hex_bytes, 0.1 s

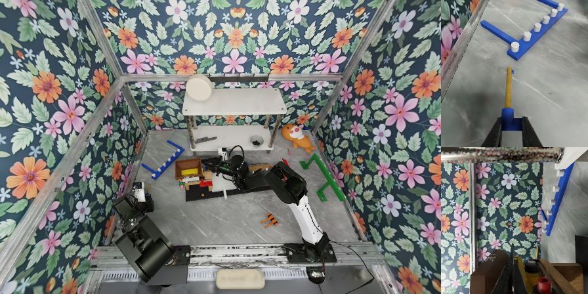R -81 764 521, -94 -1 34, 0 100 1, 5. L -359 846 367, -7 59 80, 99 -4 12, 23. Camera 908, 0 78 63, 100 0 0

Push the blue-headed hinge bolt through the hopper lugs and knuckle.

800800800800800800FFF7FB8577B48147EB7EBEA6
